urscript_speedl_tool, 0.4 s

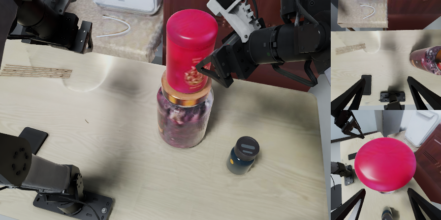R 100 350 386, -61 61 51, 64 -1 77, 92. L -216 389 463, 12 88 46, 97 0 -25, 92. Camera 700, 0 82 58, 100 0 0

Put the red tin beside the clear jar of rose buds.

speedl(in_tool([0.025, 0.020, 0.042, -0.07, 0.01, 0.02]), a=5) # right
rq_move(0) # right
speedl(in_tool([0.000, 0.000, 0.000, 0.00, 0.00, 0.00]), a=5) # left
rq_move(0) # left
